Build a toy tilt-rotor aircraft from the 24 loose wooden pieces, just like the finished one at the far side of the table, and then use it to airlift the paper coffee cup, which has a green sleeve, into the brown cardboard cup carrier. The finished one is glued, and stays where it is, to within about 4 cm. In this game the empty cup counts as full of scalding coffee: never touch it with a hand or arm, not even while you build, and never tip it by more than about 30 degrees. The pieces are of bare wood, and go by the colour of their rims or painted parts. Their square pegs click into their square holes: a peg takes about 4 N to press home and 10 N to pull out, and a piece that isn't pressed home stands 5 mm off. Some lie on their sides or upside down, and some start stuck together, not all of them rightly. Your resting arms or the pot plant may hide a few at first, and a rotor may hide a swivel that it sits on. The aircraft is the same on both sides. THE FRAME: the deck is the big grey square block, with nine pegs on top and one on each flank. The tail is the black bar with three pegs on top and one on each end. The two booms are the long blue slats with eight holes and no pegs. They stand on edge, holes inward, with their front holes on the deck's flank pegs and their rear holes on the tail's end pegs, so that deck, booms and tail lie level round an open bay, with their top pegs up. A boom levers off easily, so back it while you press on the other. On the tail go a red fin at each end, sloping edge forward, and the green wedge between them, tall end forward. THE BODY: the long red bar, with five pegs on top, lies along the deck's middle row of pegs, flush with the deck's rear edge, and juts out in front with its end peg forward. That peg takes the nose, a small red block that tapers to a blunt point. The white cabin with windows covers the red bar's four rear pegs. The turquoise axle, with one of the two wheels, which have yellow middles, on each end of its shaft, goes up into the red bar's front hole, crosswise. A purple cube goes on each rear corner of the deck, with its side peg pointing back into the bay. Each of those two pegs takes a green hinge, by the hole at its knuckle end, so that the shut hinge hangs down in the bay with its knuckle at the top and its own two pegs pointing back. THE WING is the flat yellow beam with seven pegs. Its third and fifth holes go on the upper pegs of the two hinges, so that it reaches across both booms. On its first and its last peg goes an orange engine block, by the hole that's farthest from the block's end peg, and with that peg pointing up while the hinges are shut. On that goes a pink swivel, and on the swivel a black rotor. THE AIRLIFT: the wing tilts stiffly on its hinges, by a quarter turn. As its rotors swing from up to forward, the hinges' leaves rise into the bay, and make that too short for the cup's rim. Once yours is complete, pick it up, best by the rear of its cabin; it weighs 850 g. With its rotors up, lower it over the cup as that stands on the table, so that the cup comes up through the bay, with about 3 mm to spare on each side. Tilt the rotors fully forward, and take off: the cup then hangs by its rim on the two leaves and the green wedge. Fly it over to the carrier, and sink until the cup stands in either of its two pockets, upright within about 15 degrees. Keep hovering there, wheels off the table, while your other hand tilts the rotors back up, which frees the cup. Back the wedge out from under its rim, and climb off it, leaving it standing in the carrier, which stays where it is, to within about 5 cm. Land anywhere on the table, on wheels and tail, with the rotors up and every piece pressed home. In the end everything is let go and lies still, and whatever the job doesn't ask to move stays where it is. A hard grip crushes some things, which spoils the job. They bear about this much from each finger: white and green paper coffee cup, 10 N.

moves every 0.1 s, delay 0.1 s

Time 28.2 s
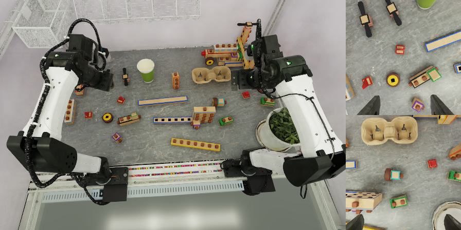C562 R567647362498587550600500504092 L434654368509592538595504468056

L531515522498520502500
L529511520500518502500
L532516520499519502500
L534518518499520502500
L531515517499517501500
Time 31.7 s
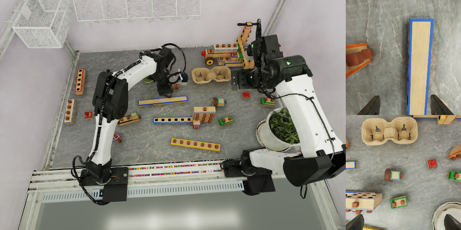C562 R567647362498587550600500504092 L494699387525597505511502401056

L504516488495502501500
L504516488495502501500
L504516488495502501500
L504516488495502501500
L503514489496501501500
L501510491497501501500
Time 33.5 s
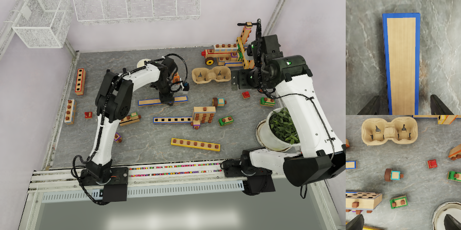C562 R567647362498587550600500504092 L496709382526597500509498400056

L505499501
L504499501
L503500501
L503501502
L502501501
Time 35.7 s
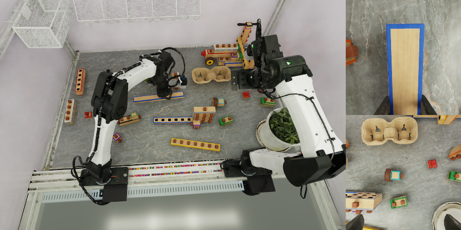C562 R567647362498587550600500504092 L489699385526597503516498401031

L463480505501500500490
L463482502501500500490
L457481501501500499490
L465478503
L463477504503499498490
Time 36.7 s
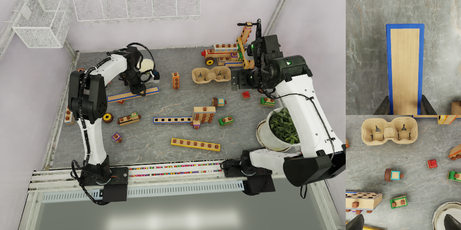C562 R567647362498587550600500504092 L458697386523597502526496404031

L458482492502499499490
L465481496503499499490
L466482494503500499490
L466483489502500499490
L460484486502499499490
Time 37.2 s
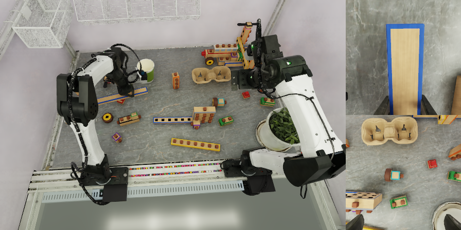C562 R567647362498587550600500504092 L444696382523597503531496405031

L466484490
L467484488503500499490
L468485485503500499490
L464486481502499499490
L469486486503499499490
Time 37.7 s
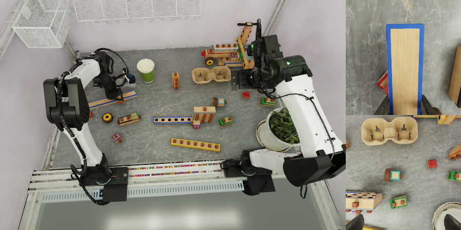C562 R567647362498587550600500504092 L431695377522597504536496407031

L471487484503500499490
L472489479502500499490
L466489475502499499490
L472488482503499499490
L474489479503499499490
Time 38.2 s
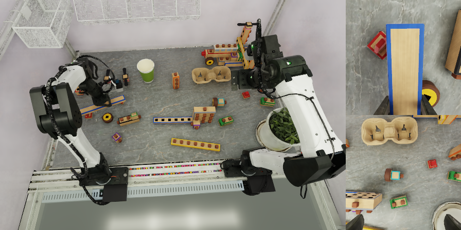C562 R567647362498587550600500504092 L418695369522597506543496410031

L476491475503500499490
L472493469502498499490
L476492478503499499490
L480493477504499499490
L481496473503499499490
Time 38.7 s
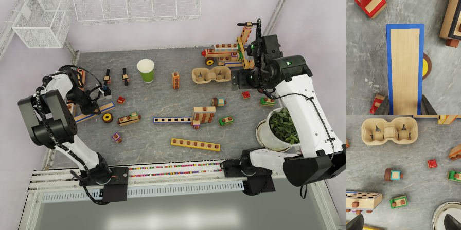C562 R567647362498587550600500504092 L409696358522597507547496412031

L478498465503498499490
L482495475503499499490
L486498475504500499490
L488501472504499499490
L486505464504498498490
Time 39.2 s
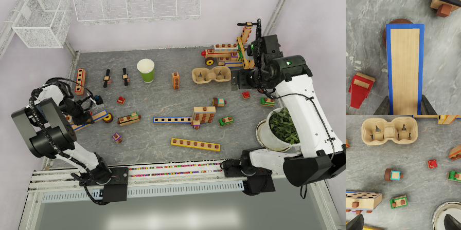C562 R567647362498587550600500504092 L402698345522597509553495416031

L488501473504499499490
L492502480504500499490
L496504485504501500490
L497506484504500499490
L497504486504500499490
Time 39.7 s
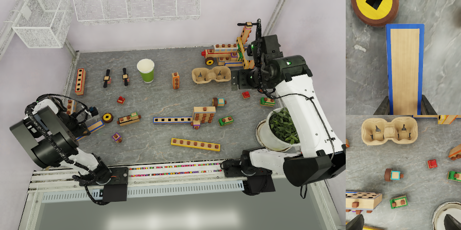C562 R567647362498587550600500504092 L399703333523597511558495419031

L497502490504501500490
L498499495504501500490
L499499498504502500490
L499500500503502500490
L500502500503502499490
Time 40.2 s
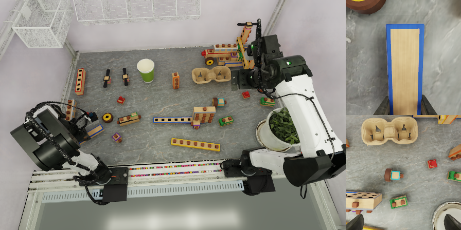C562 R567647362498587550600500504092 L399705331522597512559497419031

L500503500
L500505499
L500503499
hold
hold
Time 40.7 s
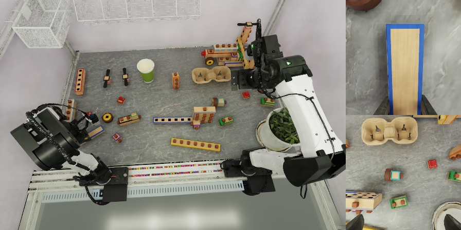C562 R567647362498587550600500504092 L398707331521597514558498419031

L501498499
L502498499
L502498499
L502499499
L501499499
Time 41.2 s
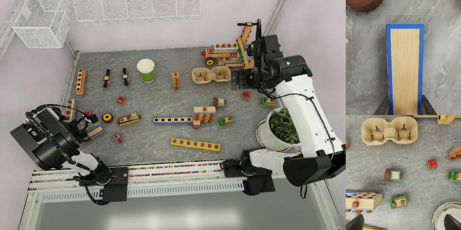C562 R567647362498587550600500504092 L398707331523596515557499418031

hold
hold
hold
L499498501
L498498501
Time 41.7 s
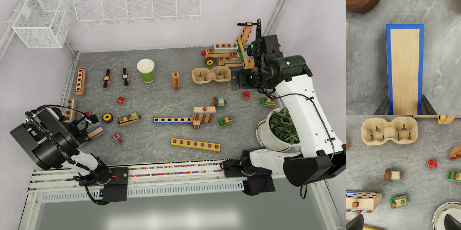C562 R567647362498587550600500504092 L399707331524596514557497418032

L498498502
L498499502
hold
hold
hold
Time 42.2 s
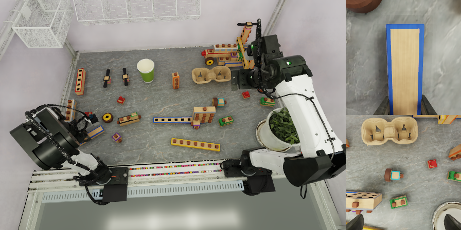C562 R567647362498587550600500504092 L399707331523596514557498418032

L500503500
L501506500
L501507501
L501508500
L502509499
L502510499
L503510498
L504510497
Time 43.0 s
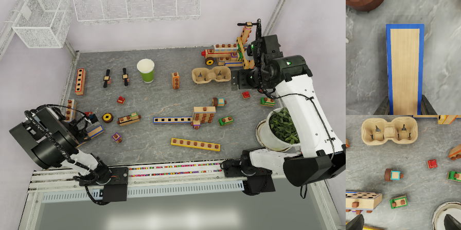C562 R567647362498587550600500504092 L398708332523596515557499418032

L504509497
L504508497
L503507498
L503506498
L504506497
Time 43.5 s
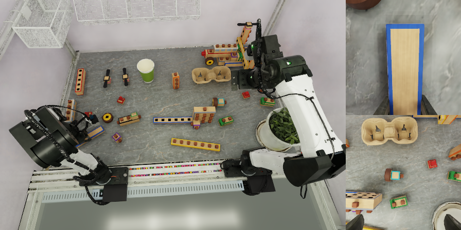C562 R567647362498587550600500504092 L398710332523596515557499418032

L503505497
L502503499
hold
hold
L500500500499500500515
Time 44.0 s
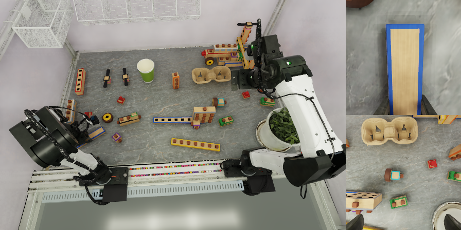C562 R567647362498587550600500504092 L399710331523596514558499418032

L501500499500500500515
L501500499500500500514
hold
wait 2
R514497498498503499500 L498492499
R529494496497506499500 L495484499
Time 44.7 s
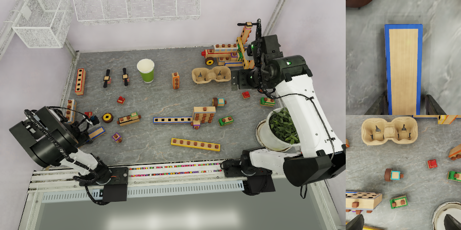C562 R569647362499587550600500502092 L399711331524596514558498418045

R535492495496507499500 L494480498
R535489492496506499500 L497473512500502501505
R531489489496504500500 L501469523499505501505
R530491487495503500500 L504469528499506501500
R518494490496500500500 L512474530497507501512
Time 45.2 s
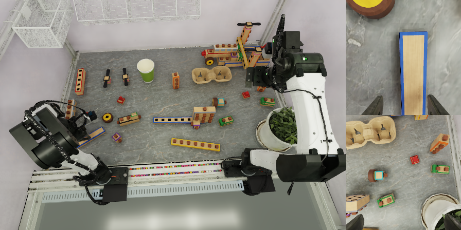C562 R584644360507588547599499489092 L398701339522596515553501415052

R505497494496498501500 L517481528495505500512
R497499497497496501500 L520484530495505500507
R497498498498497501500 L513488522496502501500
R497497499 L513488521497501502506
R498496499 L517487522496502502506
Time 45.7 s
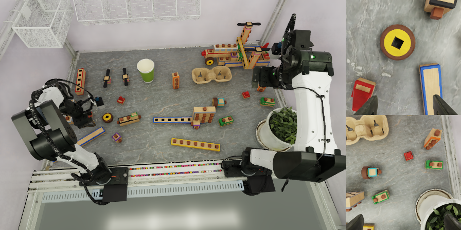C562 R585644359506589545600498490092 L406696350524597510546498411065

R498497499 L522485529497504502500
L517488524498503502500
L518489520498502502500
L521490519497502502500
L527487524498503503500
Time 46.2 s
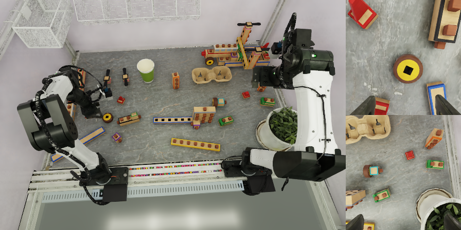C562 R585643358505590544600499491092 L414692359524597507540497408066

L521489520499502502500
L522490517499501502500
L524490516499501502500
L531488520499503503500
L525490517500503503500
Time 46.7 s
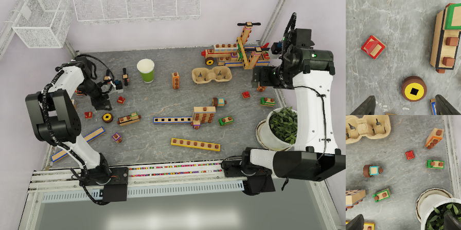C562 R585643358505590544600499491092 L427689368524597505533497406066

L525490515500502503500
L526491513499501502500
L533489515500502502500
L527491513
L528491509500502502500
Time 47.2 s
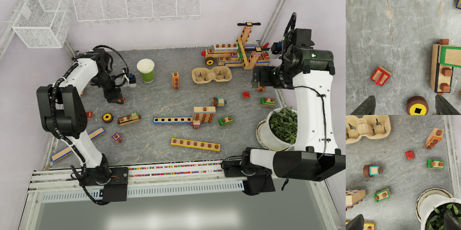C562 R585643358505590544600499491092 L442685373524597504527497404066

L529491509500502503500
L535490511501502503500
L529492509501502502500
L528492506501501502500
L530492505501501502500
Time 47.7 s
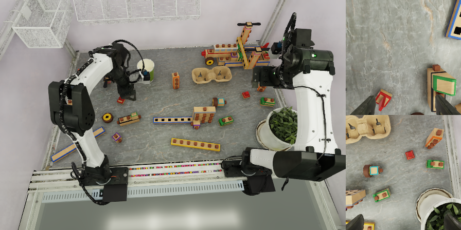C562 R585643358505590544600499491092 L455683375523597502522497403067

L536491505501502502500
L530492505501502502500
L530493502501502502500
L530493500501501502500
L536492500502502501500
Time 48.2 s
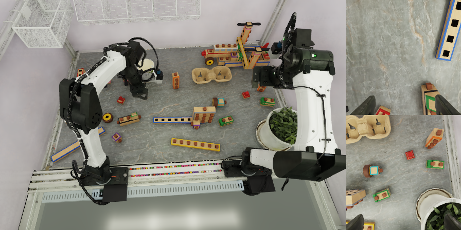C562 R585643358505590544600499491092 L467681375523597500518496402067

L530493501
L530493499502502501500
L531492497502501501500
L537492496502502501500
L530493497
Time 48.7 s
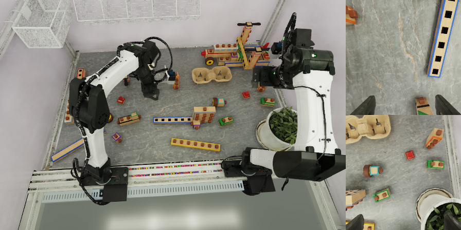C562 R585643358505590544600499491092 L482679372523597499512496401067

L530494495502502501500
L529494493
L535492491502501501500
L529493493503501501500
L529494490502502500500
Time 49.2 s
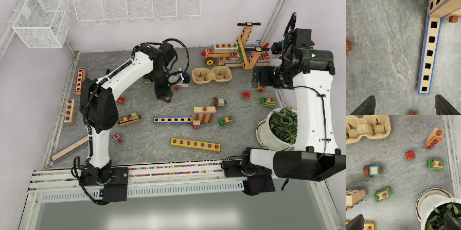C562 R585643358505590544600499491092 L497677367524597498507496400067

L528495489502501501500
L534494487503502500500
L528494491503502500500
L527495488
L525496490502500500500
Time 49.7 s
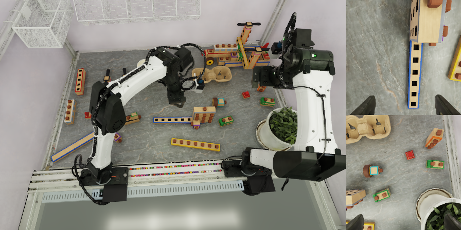C562 R585643358505590544600499491092 L509676359524597497502496400067

L525497490503500500500
L523497490503501500500
L519497492
L515500498
L511503503503499499500
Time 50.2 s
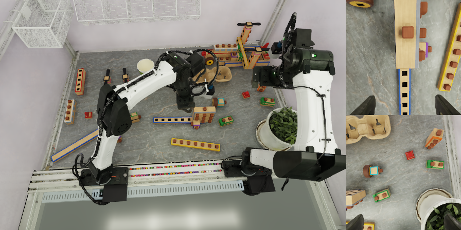C562 R585643358505590544600499491092 L517676354523597496500496400067

L509505505503499499500
L510506505503500499500
L511508504503500499500
L511510503503500500500
L511510503503500499500
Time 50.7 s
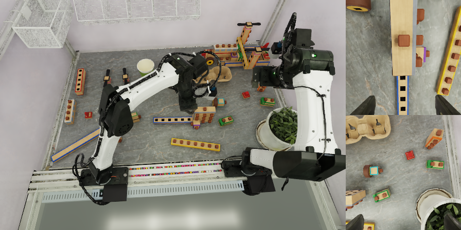C562 R585643358505590544600499491092 L518677353524597496500496400067

L508508504503500500500
L506506505503500500500
L505504506504500499500
L505503507504500499500
L505502507504500499500
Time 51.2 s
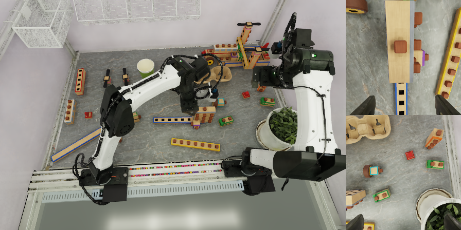C562 R585643358505590544600499491092 L519680352523597495500495400067

L505499507504500499500
L505499506503500499500
L504499504
L503499503
L503498503
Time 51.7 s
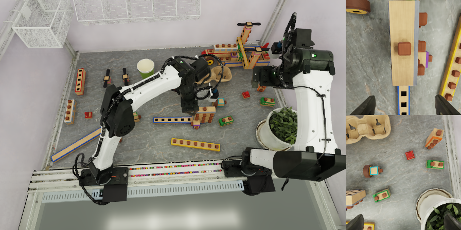C562 R585643358505590544600499491092 L520680354523597498500498400067

L502498502
L501498501
hold
hold
L501503495500500498500
L503505491501499497500
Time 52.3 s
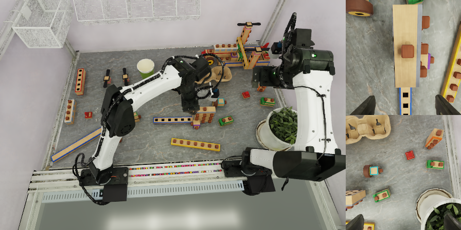C562 R585643358505590544600499491092 L521680354524597499500499400067

L503507491501499497500
L502499493501499497500
L504493499503499495500
L503495501502499496500
L502501499502499497500
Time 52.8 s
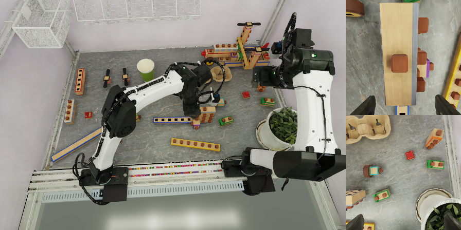C562 R585643358505590544600499491092 L523686353525597499500498400067

L502505498501499497500
L502510497
L503511498
L505511499
L504513498
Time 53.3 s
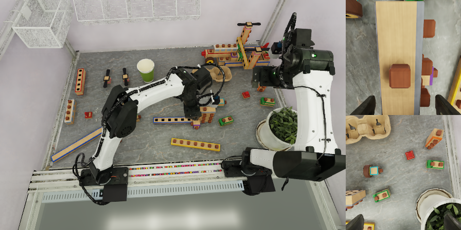C562 R585643358505590544600499491092 L524690353526596499501499400067

L503512498
L501513497
L501514498
L500517497
L499518496
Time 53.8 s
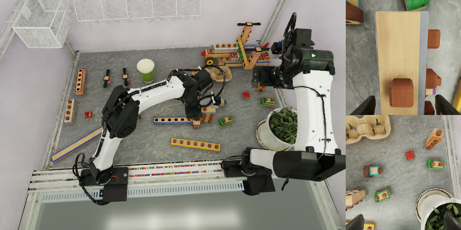C562 R585643358505590544600499491092 L526692353528596501501501400067

L499517496
L499516496
L499512497
L497511497
L496509497
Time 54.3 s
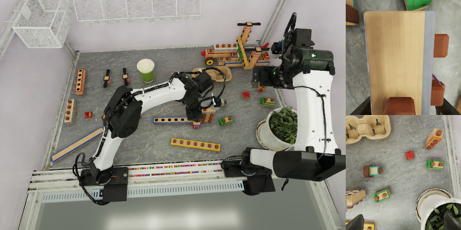C562 R585643358505590544600499491092 L527695353528596501501501400067

L496509497
L495509496
L496508496
L496507497
L498503498
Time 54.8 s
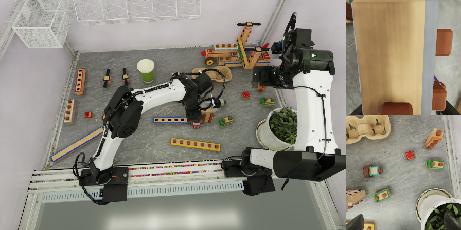C562 R585643358505590544600499491092 L526697352527596500501500400067

L499502499
hold
hold
L500499500500500500460
L500499500500500500460
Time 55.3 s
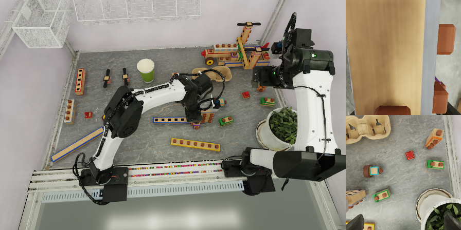C562 R585643358505590544600499491092 L526697352527596500501499400045

L500499500500500500460
L500499500500500500460
L500499500500501500460
L500499500500500500460
L501490500
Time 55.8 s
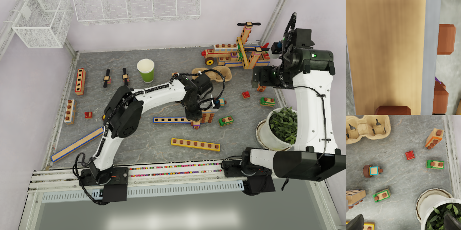C562 R585643358505590544600499491092 L525697352526596499501499400043

R501500500 L501480500
L502468504500493498490
L504457509501487494490
L506456513502481490490
L507455515503477488490
L508450518504475485490
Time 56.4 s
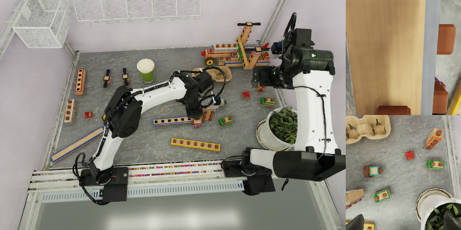C562 R585643358505590544600499491092 L526693353527596501518496402043

L510446519505474482490
R485504502504495504478 L510446520504474481490
R470508503507491507478 L511449520504474481490
R471508502507491507489 L509456518504480484490
R464508501508489510476 L508456519504480483490
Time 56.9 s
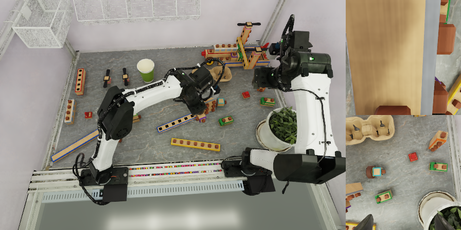C562 R579645358499587549600502498064 L528685356536593510543493410043

R461509502510488512477 L507453520504478482490
R452513500510485515474 L508449521503476480490
R448512498511484516485 L509445524504475478490
R449510497512484517492 L509445525504475476490
R449509495511483518500 L508447525503474476490
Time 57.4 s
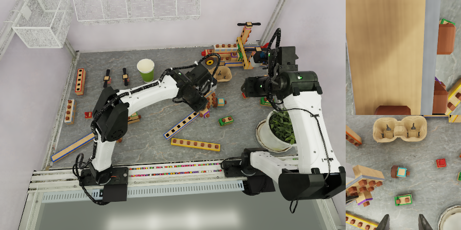C562 R565650356479581555598515516033 L529680358543589517562485423043

R450510493510483518500 L508449524503475475490
R449510492510482518500 L509449525503475475490
R455513499508486515500 L508449524503475474490
R462514506506490512500 L508447525503475473490
R474507510504494509500 L507448525503476472490
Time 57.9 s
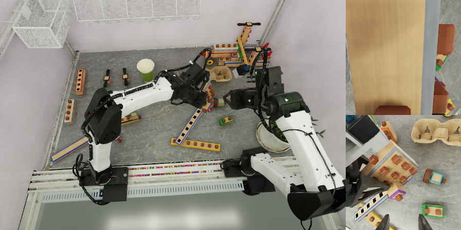C562 R549657352455570555589528537033 L529677361550583526579469446043

R484502508503497506500 L507447526503476471490
R490498505502499505500 L507448526503477470490
R492499502501499504500 L507449525503477469490
R493501500500498503500 L506449524503478469490
R494502499500498503500 L505448524504478468490
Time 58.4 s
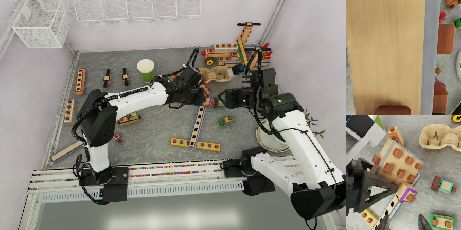C562 R547656354453568556588530538033 L529678363556576534583453469043

R494503499 L505448524504479467490
R496503499 L503447523504479466490
R498500499 L502446523504480465490
L501445522504480464490
L500444521504480464490
